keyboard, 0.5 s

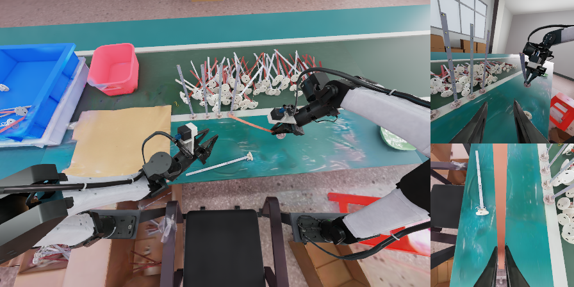R 229 496 251, -59 80 -8, -10 2 99, 10. L -18 433 207, 70 -1 71, 69 -21 -69, 38. Camera 610, -1 93 37, 100 1 0

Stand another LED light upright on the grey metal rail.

R> a46 r15 s20 k2 q5 j7 x10 L> d2 r12 s29 i3 e8 l2
